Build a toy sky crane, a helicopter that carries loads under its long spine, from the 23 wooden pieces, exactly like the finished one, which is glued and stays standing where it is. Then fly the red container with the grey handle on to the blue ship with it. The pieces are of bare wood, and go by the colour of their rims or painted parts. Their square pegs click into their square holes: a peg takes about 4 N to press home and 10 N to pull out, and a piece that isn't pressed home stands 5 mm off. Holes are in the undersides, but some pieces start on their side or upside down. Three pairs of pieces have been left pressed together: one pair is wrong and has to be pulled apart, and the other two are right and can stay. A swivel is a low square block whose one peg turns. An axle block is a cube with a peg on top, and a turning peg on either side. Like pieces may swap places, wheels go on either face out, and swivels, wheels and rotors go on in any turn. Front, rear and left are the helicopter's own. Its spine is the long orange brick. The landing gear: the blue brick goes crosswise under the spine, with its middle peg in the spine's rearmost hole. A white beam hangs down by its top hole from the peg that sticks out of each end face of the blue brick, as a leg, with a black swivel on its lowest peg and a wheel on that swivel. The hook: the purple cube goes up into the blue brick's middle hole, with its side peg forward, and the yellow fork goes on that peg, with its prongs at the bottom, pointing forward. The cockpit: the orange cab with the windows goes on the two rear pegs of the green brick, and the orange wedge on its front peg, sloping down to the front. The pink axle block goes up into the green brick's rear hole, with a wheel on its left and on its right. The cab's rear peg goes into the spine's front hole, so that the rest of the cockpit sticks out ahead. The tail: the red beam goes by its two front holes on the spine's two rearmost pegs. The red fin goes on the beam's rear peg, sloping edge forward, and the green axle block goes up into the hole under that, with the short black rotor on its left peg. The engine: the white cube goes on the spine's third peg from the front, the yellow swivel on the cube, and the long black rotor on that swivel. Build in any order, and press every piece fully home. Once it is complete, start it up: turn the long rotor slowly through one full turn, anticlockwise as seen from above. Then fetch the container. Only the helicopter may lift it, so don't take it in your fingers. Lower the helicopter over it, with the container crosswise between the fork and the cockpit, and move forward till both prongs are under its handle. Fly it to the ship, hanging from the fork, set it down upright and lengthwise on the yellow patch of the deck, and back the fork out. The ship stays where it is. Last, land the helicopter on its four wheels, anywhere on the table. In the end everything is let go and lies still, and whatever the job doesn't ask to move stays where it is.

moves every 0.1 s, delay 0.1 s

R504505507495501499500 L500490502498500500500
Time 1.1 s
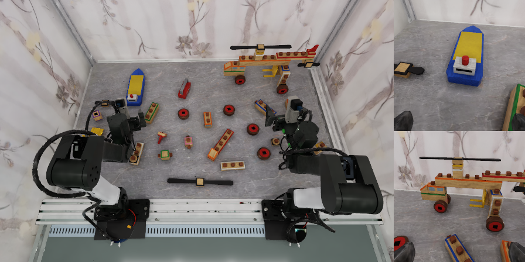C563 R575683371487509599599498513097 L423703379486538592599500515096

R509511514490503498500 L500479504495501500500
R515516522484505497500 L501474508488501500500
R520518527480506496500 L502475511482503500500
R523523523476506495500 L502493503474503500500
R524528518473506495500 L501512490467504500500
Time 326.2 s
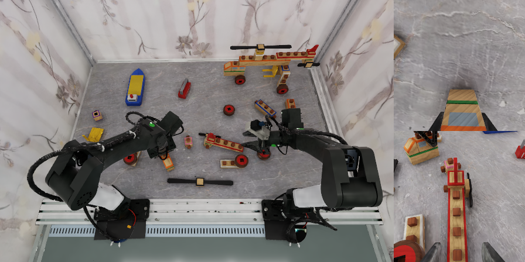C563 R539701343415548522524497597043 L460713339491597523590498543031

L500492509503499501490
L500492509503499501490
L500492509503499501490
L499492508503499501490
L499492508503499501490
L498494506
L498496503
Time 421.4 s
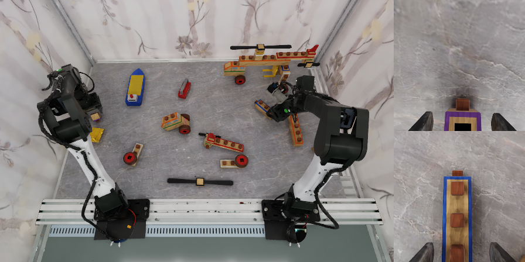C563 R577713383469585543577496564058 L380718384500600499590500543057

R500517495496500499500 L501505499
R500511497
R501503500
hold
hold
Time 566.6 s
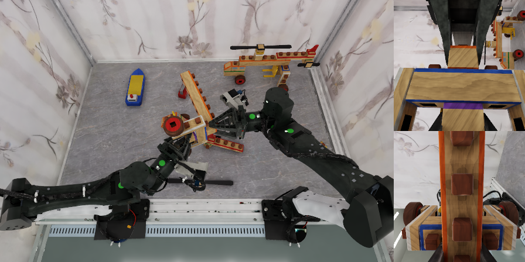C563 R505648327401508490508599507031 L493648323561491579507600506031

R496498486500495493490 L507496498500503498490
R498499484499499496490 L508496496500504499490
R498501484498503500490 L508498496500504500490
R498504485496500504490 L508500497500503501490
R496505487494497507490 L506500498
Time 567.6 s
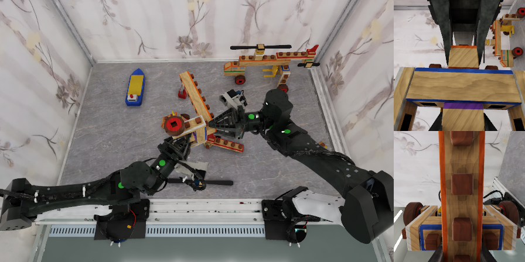C563 R505648328401507489506600507031 L492649323560492579505600506031

R498498484500501494490 L508496497500504498490
R498503484498499498490 L508499497499504500490
R497504486496496501490 L508500497499503500490
R498505491496496501490 L504502499
R499503494497497501490 L502501499499500500490
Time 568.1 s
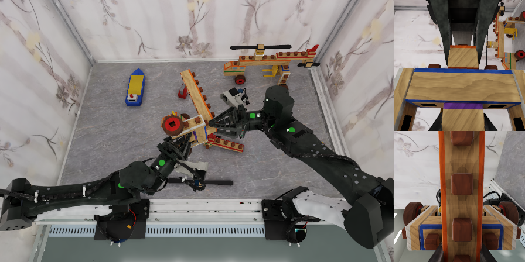C563 R505647327401509492508599508031 L493648323561490578507599507031

R500501496497498500490 L500499499
R502501499498499500490 L498499500
hold
R503500502498501499490 L498502501499498500490
R504500505498502499490 L496502502498497500490
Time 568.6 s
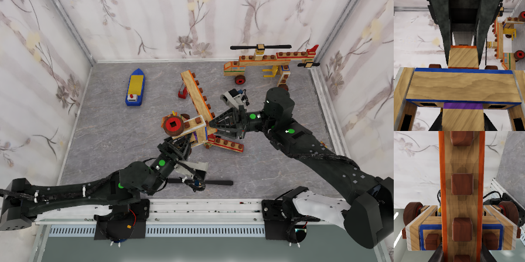C563 R506647327401508491508599508031 L493648322562490578507599507031

R505499506 L495502502498497500490
R505499506 L495502502498497500490
R504499506 L495502502498497500490
R504499505 L495502502498497500490
R504499505 L494502502498497499490
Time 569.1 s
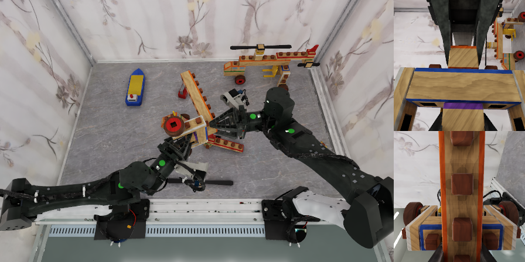C563 R506647327401508490508599507031 L493648322562490578507600507031

R504499506499503499490 L495502503499497499490
R504499507499503499490 L495502503499496500490
R503498506499503500490 L495501504499496500490
R503498506500503500490 L495501504499496500490
R502498505500503500490 L495500504500496500490
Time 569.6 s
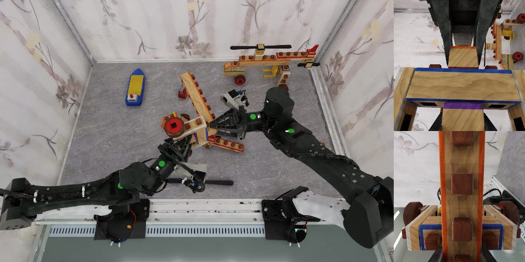C563 R506647326401509489508599507031 L493648322563491578508600506031

R502498505 L495500504500496500490
R502497505 L495500504500497500490
R502497505 L496500503500497500490
R502497505 L496500503500497500490
R502497505 L496500503500497500490
R502497505 L496500503500497500490
R502497505 L496500503500497500490
R501499502500501500490 L497500502500498500490
R500500500500500500490 L499500500500500500490
R500500500500500500519
R500500500500500500519
R500500500500500500517
R497499494
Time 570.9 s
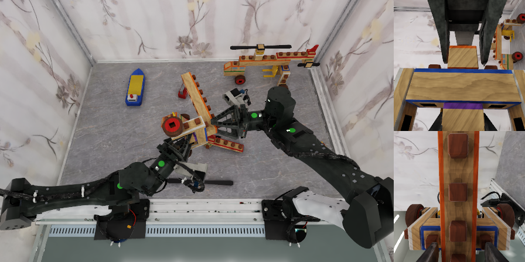C563 R507648329401509493509599506049 L492648322562490578509599505031

R496499492500496500500 L502502500
R497500492500496500500 L502502500
R497499494500497500500 L502502500
R499499496 L502502500
R499499497 L502502500
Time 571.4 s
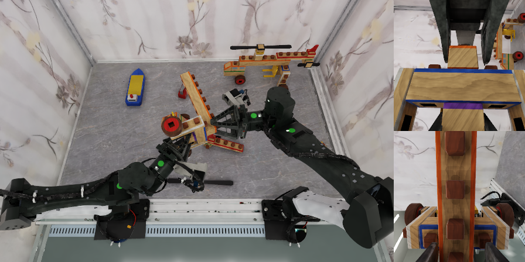C563 R506648328401509492509599506049 L492648322562490578509599505031

R500500498 L501502500
hold
hold
hold
hold
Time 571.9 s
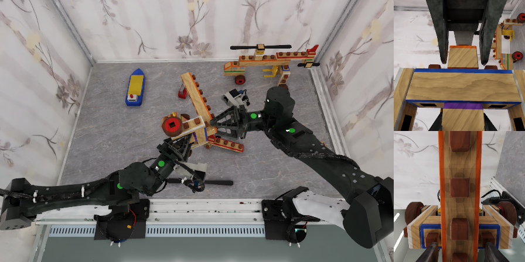C563 R506647327401509490508599506049 L493648322562491578508600505031

hold
hold
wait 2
R513499502
R526499503
R538496507501500500509
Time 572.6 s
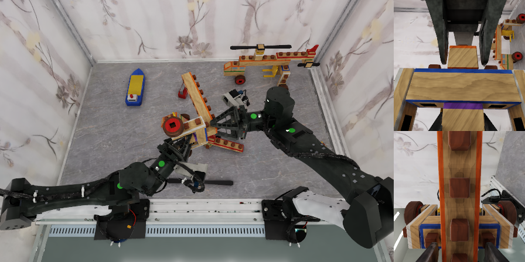C563 R508648327401509490509599506049 L493648322562491578508600505031

R543493507503499501509
R528487514509497502505 L497499513499500504490
R512485521514496503500 L494497526498500508490
R501490519512495503500 L494495526498500509490
R496494523512497503500 L490490526495503508490
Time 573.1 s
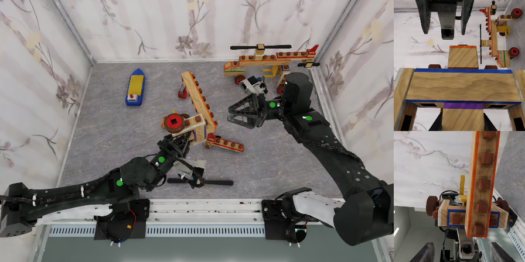C563 R518642337401508492506598518057 L490651329559498580499600504031

R495493525513498503500 L488488524492506508490
R493488531517499504500 L484490527490507509490
R492487536520500505500 L476493525486506507490
R492488538522500505500 L475496518482508506490
R493490533520500504500 L481499510482509504490
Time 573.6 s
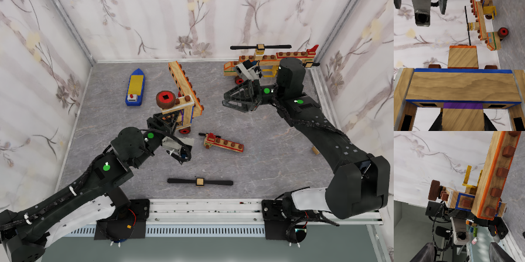C563 R516640347401506491503595532057 L481650341558513580487599493031

R492491536521500505500 L486501511480508500490
R491492537522500505500 L489503515479508497490
R493495532519500504500 L494500513482507496490
R492497534520501504500 L489496516482505493490
R491497535522501505500 L488492517482505490490
